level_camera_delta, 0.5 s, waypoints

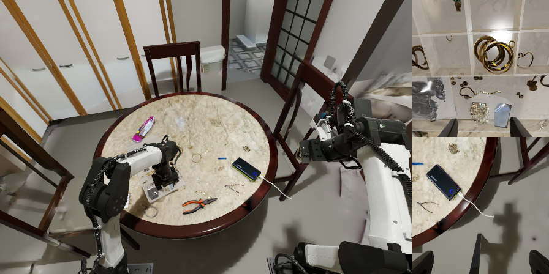R 344 490 377, -4 89 46, 100 2 4, 94. L -190 771 420, -3 100 -4, 88 4 48, 50. Camera 799, -1 72 69, 100 2 0

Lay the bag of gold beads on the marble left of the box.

L501515509504501498499
